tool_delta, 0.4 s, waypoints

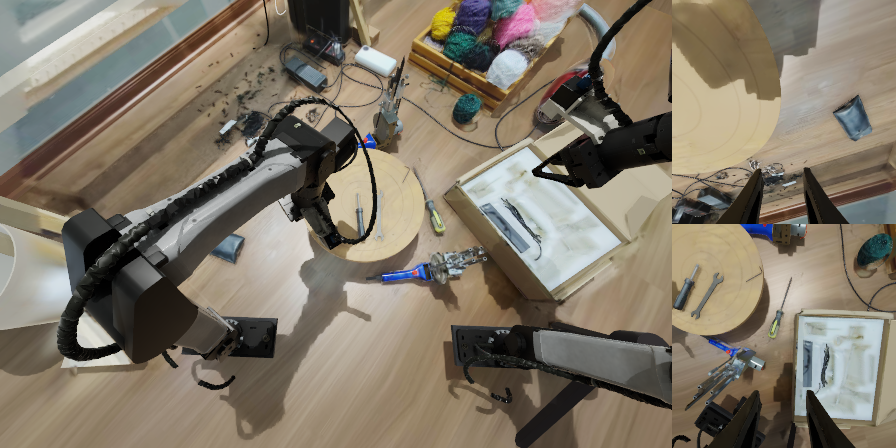R 359 386 228, -20 94 29, 83 0 55, 39. L -81 526 207, -18 98 7, -83 -12 -55, 35. Camera 762, -1 95 31, 100 2 0

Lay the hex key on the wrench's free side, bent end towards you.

R530480546516492456499 L435585507504516458501
